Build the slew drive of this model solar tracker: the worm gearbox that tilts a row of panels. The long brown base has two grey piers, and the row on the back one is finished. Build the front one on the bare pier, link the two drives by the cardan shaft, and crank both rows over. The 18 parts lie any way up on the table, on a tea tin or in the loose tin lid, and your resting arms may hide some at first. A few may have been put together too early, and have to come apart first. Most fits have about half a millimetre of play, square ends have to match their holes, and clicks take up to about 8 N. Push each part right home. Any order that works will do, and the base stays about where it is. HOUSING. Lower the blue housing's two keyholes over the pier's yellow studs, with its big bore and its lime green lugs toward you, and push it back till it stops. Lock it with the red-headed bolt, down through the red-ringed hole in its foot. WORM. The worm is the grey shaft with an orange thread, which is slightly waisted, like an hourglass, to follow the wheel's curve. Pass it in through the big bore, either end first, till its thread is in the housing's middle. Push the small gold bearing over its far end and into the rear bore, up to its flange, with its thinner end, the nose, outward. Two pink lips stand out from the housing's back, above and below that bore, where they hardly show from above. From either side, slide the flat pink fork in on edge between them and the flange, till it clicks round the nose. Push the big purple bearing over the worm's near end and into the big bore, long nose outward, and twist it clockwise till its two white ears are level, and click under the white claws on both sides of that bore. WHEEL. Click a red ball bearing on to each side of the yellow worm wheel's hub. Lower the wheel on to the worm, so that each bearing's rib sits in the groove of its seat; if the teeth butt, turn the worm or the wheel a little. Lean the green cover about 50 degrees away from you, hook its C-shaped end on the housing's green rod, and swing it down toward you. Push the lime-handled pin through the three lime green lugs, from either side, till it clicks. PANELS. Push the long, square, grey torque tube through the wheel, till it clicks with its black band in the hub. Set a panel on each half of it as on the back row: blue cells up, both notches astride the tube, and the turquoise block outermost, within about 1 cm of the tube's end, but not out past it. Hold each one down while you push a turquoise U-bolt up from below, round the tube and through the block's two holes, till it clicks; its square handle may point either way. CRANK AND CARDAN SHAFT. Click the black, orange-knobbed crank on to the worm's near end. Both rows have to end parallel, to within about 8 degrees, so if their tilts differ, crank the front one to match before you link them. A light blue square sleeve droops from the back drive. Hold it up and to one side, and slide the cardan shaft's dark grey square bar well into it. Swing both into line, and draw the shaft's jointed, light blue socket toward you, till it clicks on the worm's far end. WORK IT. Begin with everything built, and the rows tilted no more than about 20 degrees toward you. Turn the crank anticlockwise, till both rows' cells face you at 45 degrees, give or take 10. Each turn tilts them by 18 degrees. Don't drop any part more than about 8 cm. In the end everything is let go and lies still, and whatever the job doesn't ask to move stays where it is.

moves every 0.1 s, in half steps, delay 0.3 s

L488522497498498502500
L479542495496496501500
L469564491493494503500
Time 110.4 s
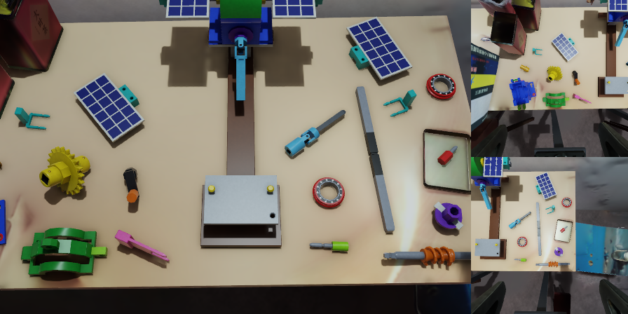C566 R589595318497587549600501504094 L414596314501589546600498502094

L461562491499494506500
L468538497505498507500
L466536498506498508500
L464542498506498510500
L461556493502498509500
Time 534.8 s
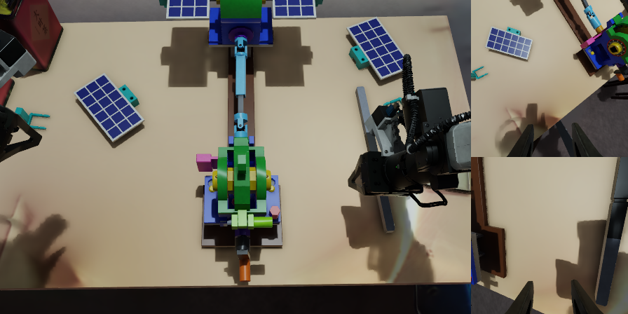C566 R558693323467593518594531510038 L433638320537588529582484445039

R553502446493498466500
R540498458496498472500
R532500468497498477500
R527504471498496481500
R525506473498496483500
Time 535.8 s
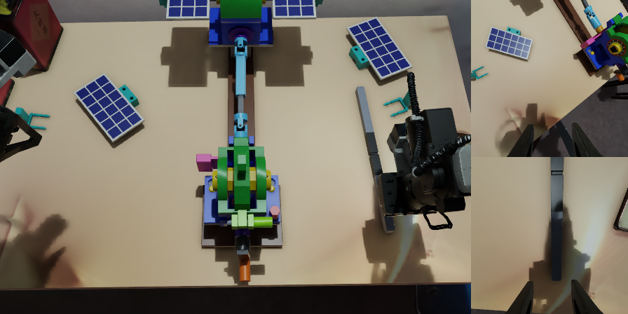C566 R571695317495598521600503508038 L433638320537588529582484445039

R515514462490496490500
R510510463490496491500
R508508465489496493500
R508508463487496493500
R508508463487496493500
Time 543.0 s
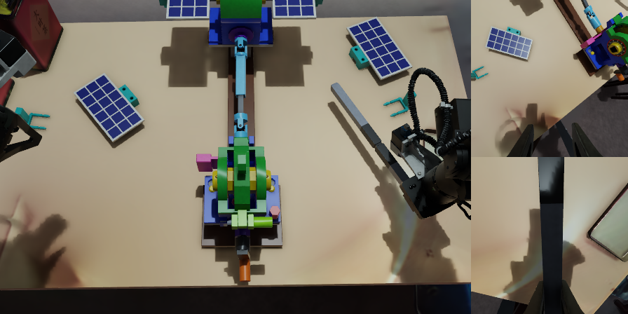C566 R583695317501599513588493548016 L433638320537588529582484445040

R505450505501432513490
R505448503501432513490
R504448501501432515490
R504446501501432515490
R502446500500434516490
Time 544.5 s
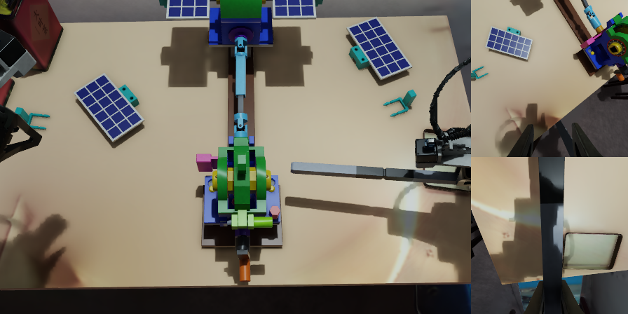C566 R595681321490599502509499600016 L433638320537588529582484445040

R464466494502488517490
R469468493502492517490
R469468493502492517490
R469468493503494515490
R471468493503494515490
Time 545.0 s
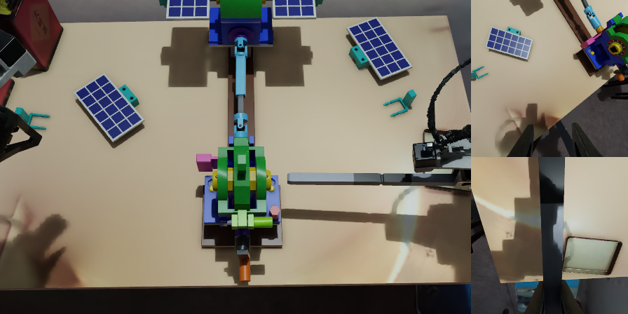C566 R594680320489599501503499600016 L433638320537588529582484445040

R473472494501494515490
R477486493497496512490
R485496493496498507490
R493500496
R498500498
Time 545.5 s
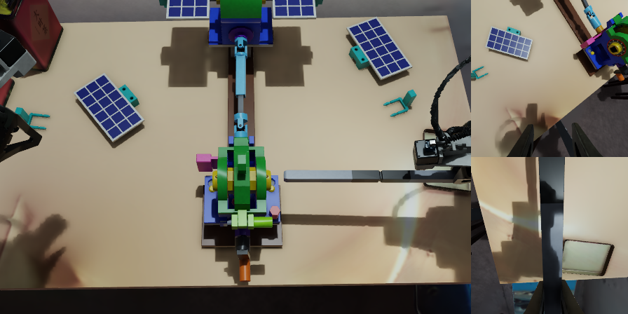C566 R591676320485599503501497600016 L433638320537588529582484445040

hold
hold
hold
hold
R498502502498498500490
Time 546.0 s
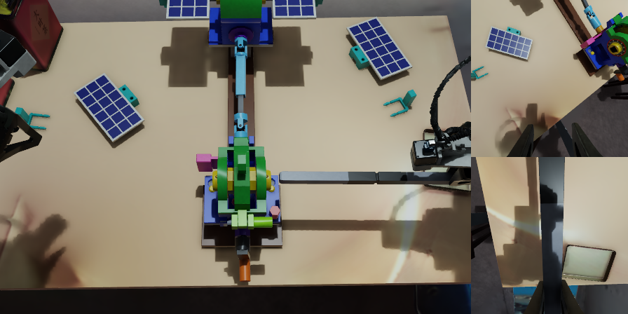C566 R590676319482598501500499600016 L433638320537588529582484445040

R492502500
R490502500
R490504498
R495504497
R497504497
R499504496
R501504496
R501504496
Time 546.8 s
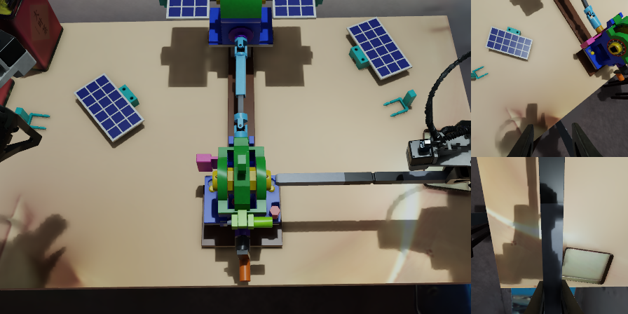C566 R588676320482598501498499600016 L433638320537588529582484445040

R501504496
R501504496
R501504496
R500504498
R501504496
R501504496
R500504498
R500504498
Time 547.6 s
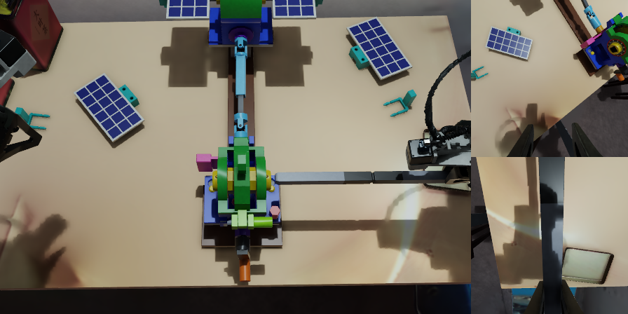C566 R588676320482598501499499600016 L433638320537588529582484445040

R497504493496500501490
R496506489
R494506488
R494506490
R494506490
R494506490
R494506490
R494506490
R494506490
R495506493
R497504495
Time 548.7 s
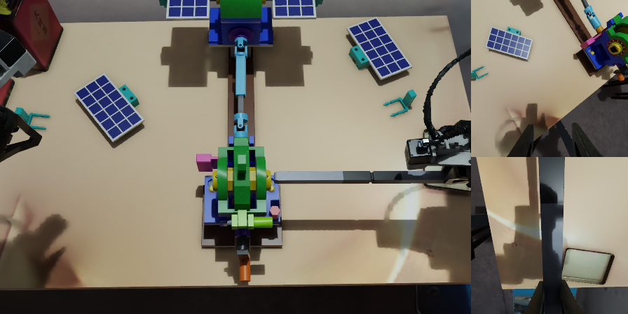C566 R587676319482598501499499600016 L433638320537588529582484445040

hold
R498502498
R498500500
R496500499
R496500501
R496500501
R496500501
R492500500
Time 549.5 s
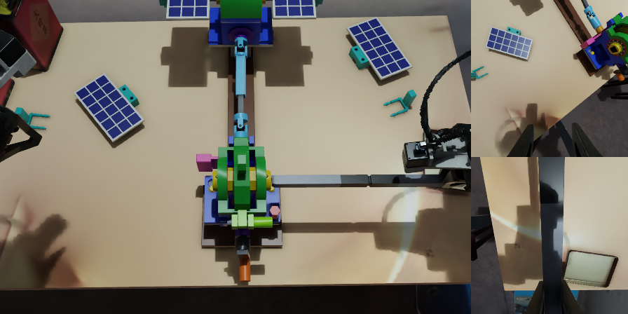C566 R586676318482598499499501600016 L433638320537588529582484445040

R490500500
R487500501
R485500501
R485500501
R489498502
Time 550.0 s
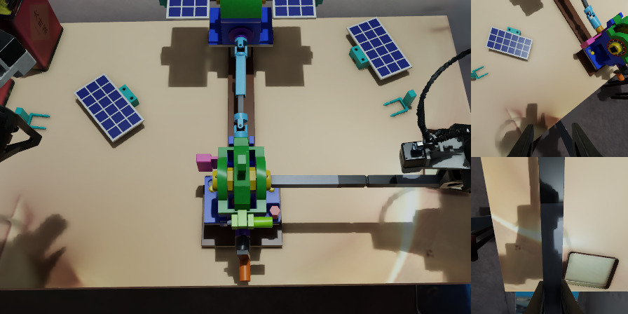C566 R586676318482598499499501600016 L433638320537588529582484445040

R497498503
R501498504
R501498504
R501498504
R501498504
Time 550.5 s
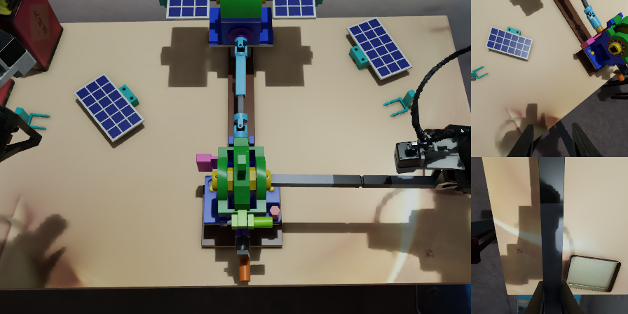C566 R583677318481598498500502600016 L433638320537588529582484445040

R501498506
R501496506
R503496505
R503496505
R503496505
R503496505
R492496506502496500490
R481494510501496504490
R473494508
R470494506
R462494504
R457494500
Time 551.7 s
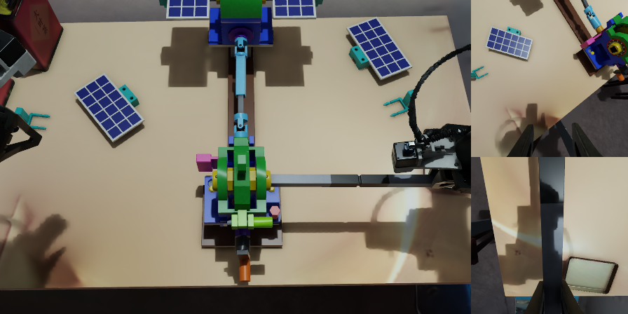C566 R582677318481598499499501600016 L433638320537588529582484445040

R449494499
R443494497
R440496495
R438498492497504503490
R434498493497504505490
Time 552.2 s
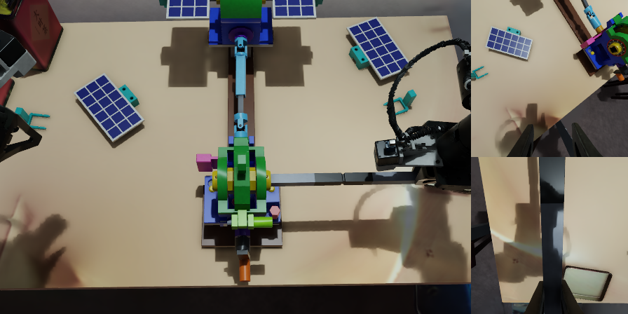C566 R575676320481598499497500600016 L433638320537588529582484445040

R434498493497504505490
R436498494497504505490
R435498496497504505490
R435498496497502505490
R435498498497502505490
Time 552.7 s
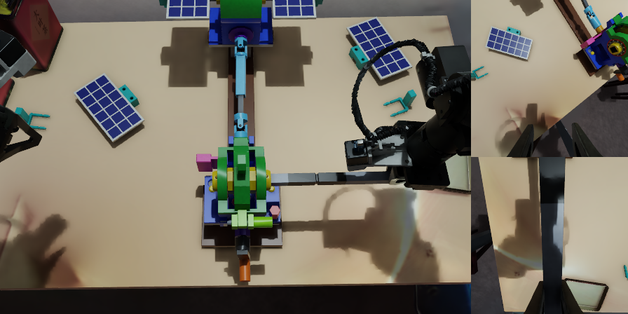C566 R564676319482598499497500600016 L433638320537588529582484445040

R434498500497502505490
R432498501497502505490
R430498503496502507490
R432500503496502507490
R444502504496500509490
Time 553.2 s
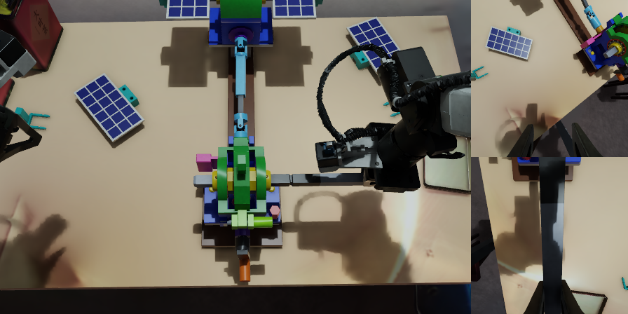C566 R554676319482598500498500600016 L433638320537588529582484445040

R448502505496500509490
R450502503494500509490
R450502505496500509490
R452502503494500509490
R458504503494500509490
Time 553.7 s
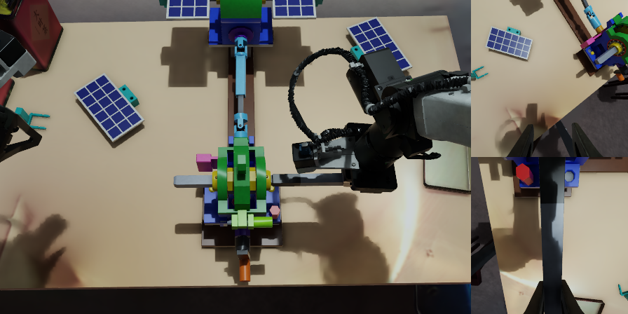C566 R546675318483599501498499600016 L433638320537588529582484445040

R458504503494500507490
R458504503495502505490
R458506503495502505490
R466506505495502505490
R474506504495502505490
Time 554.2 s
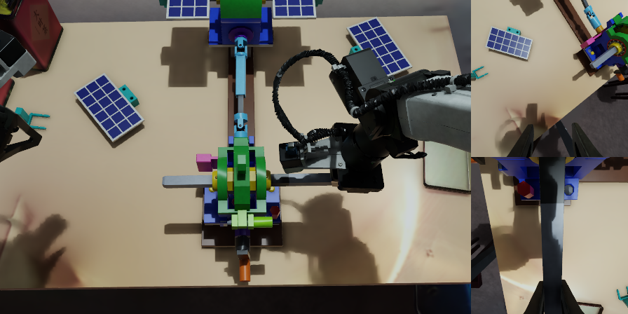C566 R542675318484599501498499600016 L433638320537588529582484445040

R479506503495502505490
R481506504495502505490
R481506504495502505490
R481506504495502505490
R483506502495502503490
R491504502
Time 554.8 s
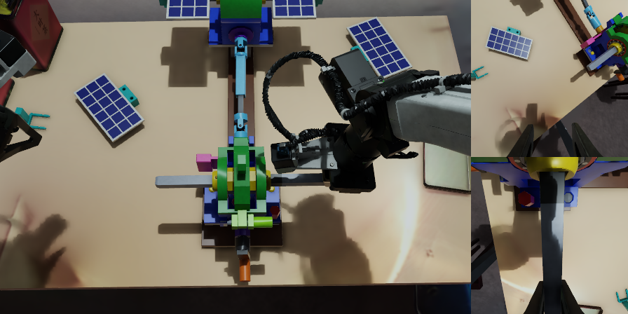C566 R539675318484599501498499600016 L433638320537588529582484445040

hold
hold
hold
hold
R500500502
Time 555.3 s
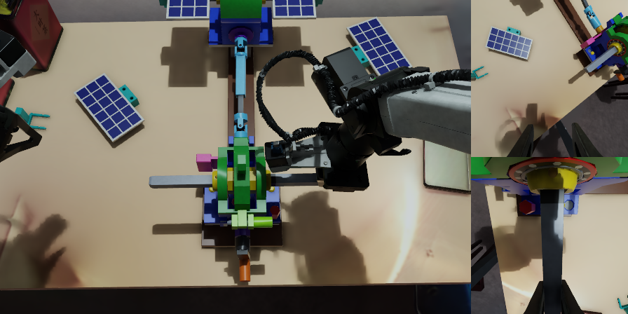C566 R537676318482598498498501600016 L433638320537588529582484445040

R498500502
R495500503
R493500503
R493500503
R493500503
R493500503
R493500503
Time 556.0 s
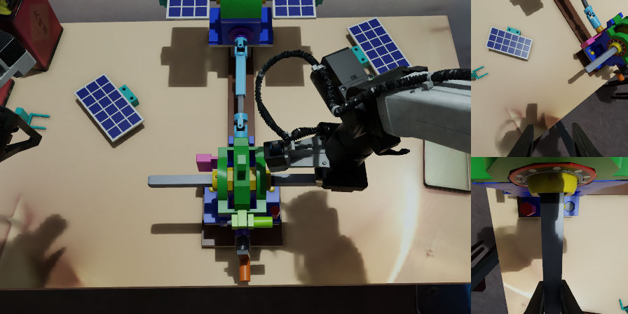C566 R536676318482598498498502600016 L433638320537588529582484445040

R493500503
R495500503
R497500503
hold
hold
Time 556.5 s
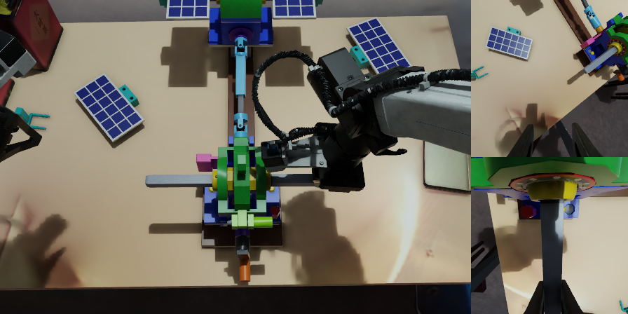C566 R535676318482598498498502600016 L433638320537588529582484445040

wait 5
R502500502500500500520 L500500500500500500505
R504502501500500500520 L500500500500500500505
R504502501500500500516 L496512509499492506500
R504502501 L490526518498486510500
R504502499 L483542531498476516500
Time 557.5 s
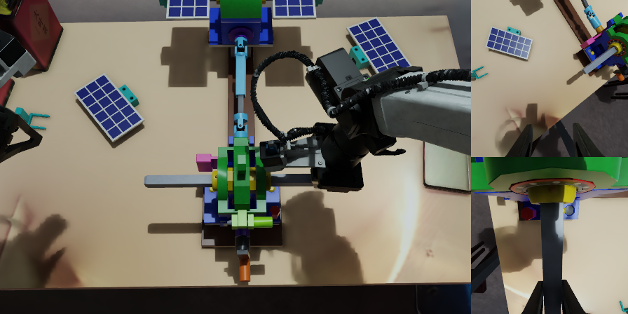C566 R535676318482598498499502600026 L433638320537588529582484445043

R507502497 L478556542498470520500
R505500497 L476566552499462522500
R505500497 L470568561501456523500
R505500497 L467564564505452524500
R505500497 L465560566509448525500
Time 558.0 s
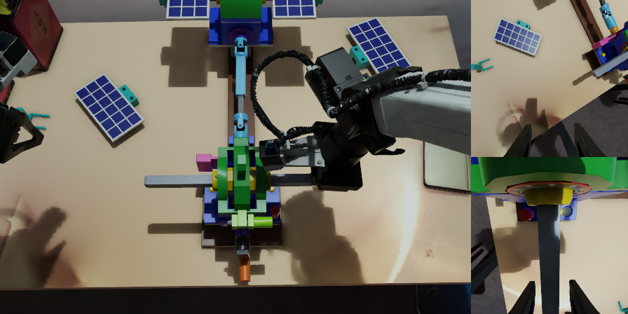C566 R534676319481598498499501600034 L431643323529591530588487454044

R503500497 L465554566511446525500
R503500497 L465550564513444523500
R503500497 L465546562516444522500
R501500496 L464544560517442522500
R503500497 L467540556518442520500
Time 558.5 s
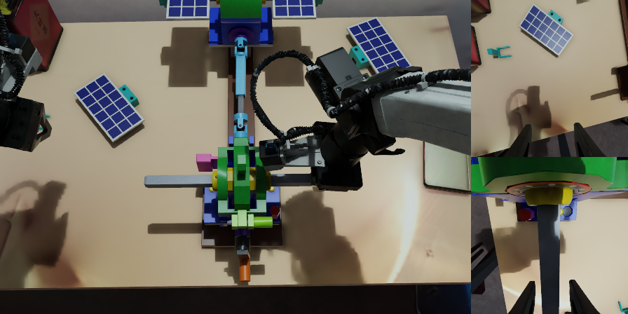C566 R534676319481598498499501600034 L427654331509594534598498480044

R503500497 L469536556520442519500
R503500497 L470534553522442519500
R503500497 L470530553523442517500
R501500496 L471526555525442518500
R501500496 L471520557527442518500
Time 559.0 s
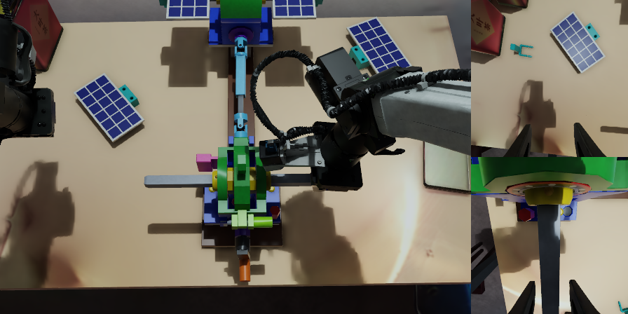C566 R534676319481598498499501600034 L423662339488592538599508511044

L474512562531444519500
L475506566533444518500
L475506564533444518500
L476510560532442520500
L477514556530442521500
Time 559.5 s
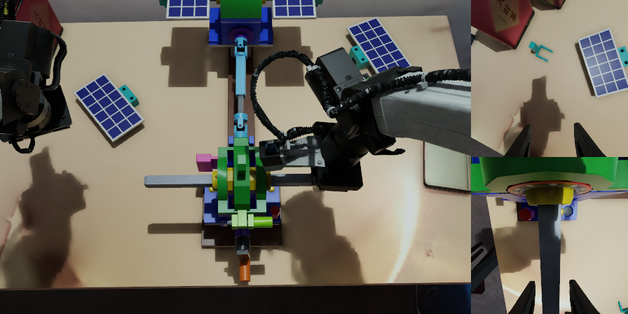C566 R535676318482598498498501600034 L420669344469588536590515542044

L478516552530444521500
L475520546528444523500
L473524537523444524500
L471530530519444527500
L472532524516444528500
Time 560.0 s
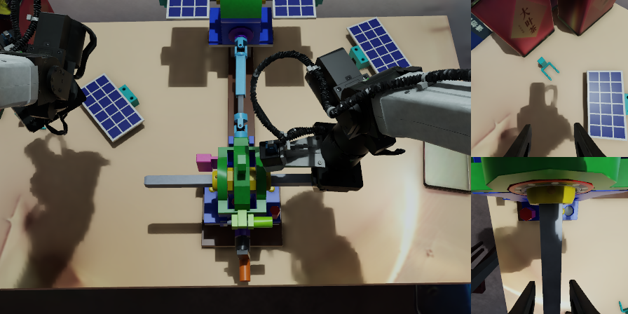C566 R535676318482598498498502600034 L418674354452580535571512570044

L469536518513446532500
L469538511512448536500
L468544505514452538500
L466546498515454542500
L462550494517460545500
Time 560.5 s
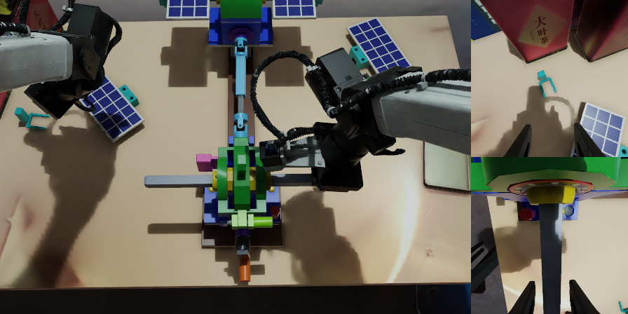C566 R535676318482598498498502600034 L414681364435572525543507590044

L461552491516464547500
L454556487513472542500
L452552487510480539500
L456536484505488532500
L466514488502494527500
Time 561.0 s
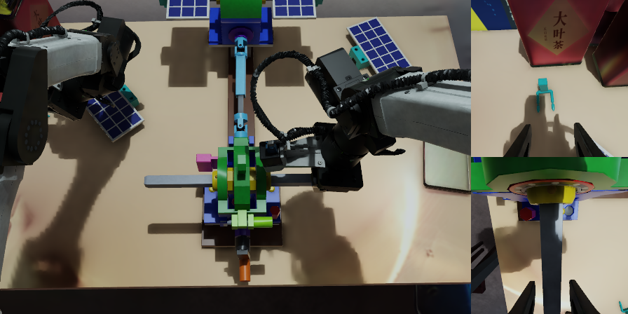C566 R535676318482598498498502600034 L410692368420558513517500599044

L474500490499496522500
R502492500 L481496494500498518500
R504486501 L483498492498500518500
R504478501 L484504488494500517500
R503470505 L484504488494500517500
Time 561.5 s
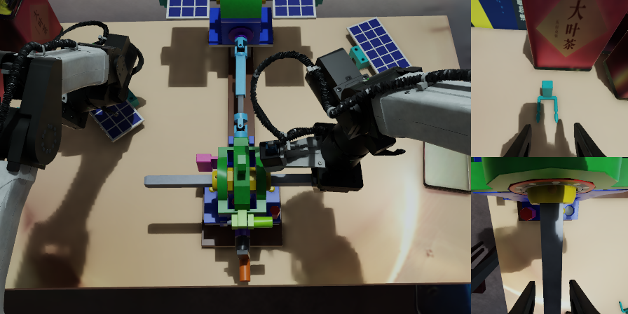C566 R535676318482598498498502600034 L406698367415551510510496599044

R504460509 L486506489493500515500
R503452515 L490502490493500511500
R500454518507500504500 L493496496496500507500
R499456522507502504500 L496492501
R499460522508502502500 L498494502
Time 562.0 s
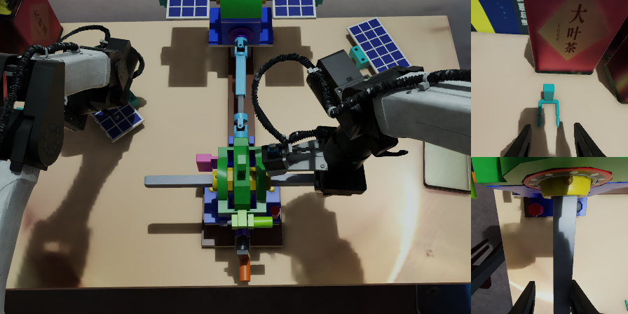C566 R536675316483598494498505600034 L405699366412547510510498599044

R501458525508504502500
R500456527508504502500
R502454529510506502500
R502460527510506502500
R501466525508504502500
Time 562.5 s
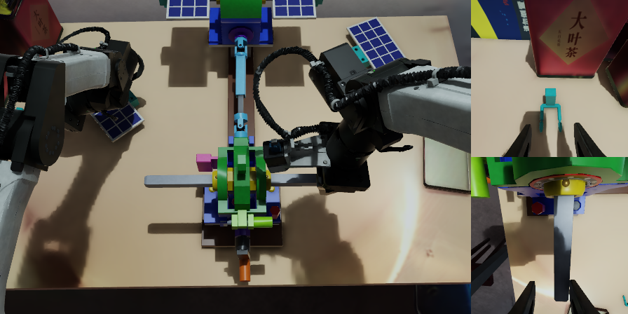C566 R536672316484598494499506600034 L404698366411544509510499600044

R501472525508504502500
R501474525510504502500
R501476525510504502500
R499476522508504502500
R499478522508504502500
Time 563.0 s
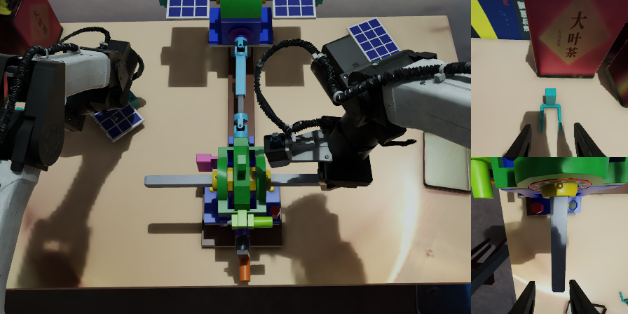C566 R536669316484598494499506600034 L404698366411544509510499600044

R498484516506502501500
R503492507
hold
hold
R503490513503508495500
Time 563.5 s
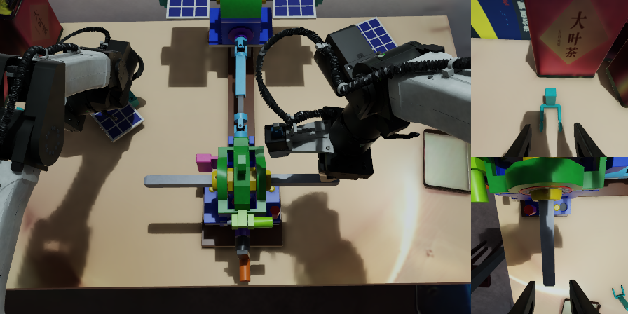C566 R536666319482598498500502600034 L404698366411544509510499600044

R505480524504514493500
R507474532504520491500
R509478531503524488500
R514482530501528486500
R516486528499530485500
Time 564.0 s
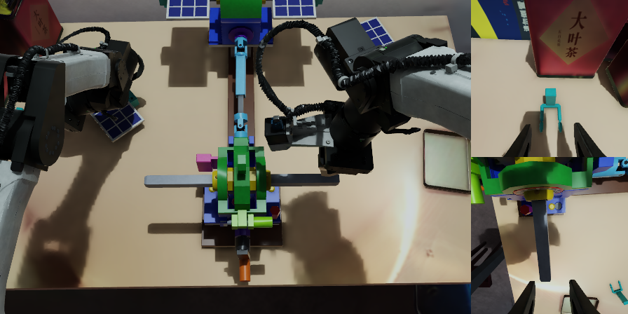C566 R536664322483599500504501600034 L404698366411544509510499600044

R519486533500534484500
R522488538500538482500
R525490543501546480500
R529490545501550478500
R531488546503552478500
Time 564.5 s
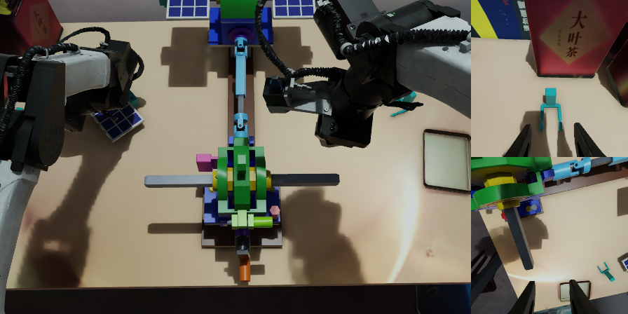C566 R536654330487599509521494598034 L404698366411544509510499600044

R533486546505554479500
R535486545505556479500
R535486545507556479500
R537488543509556479500
R538492541509556479500
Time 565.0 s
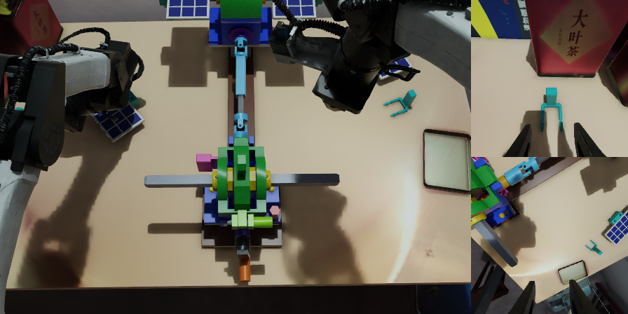C566 R539645340498598518548485586034 L404698366411544509510499600044

R538496541511556480500
R538500541513556480500
R538508539514554483500
R538512541514554483500
R537518545516554483500
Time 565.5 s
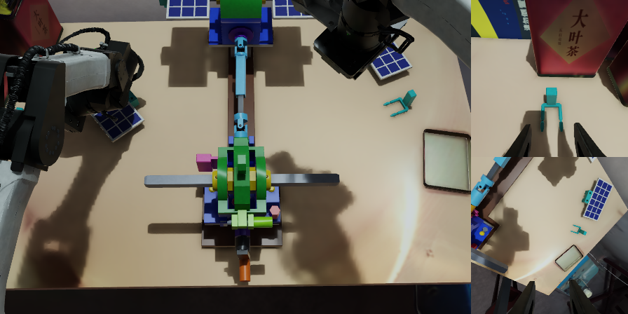C566 R543636349511596526572474564034 L404698366411544509510499600044

R535522547520554482500
R535528545520554482500
R535532547522554483500
R534536551526552483500
R534542549526552483500
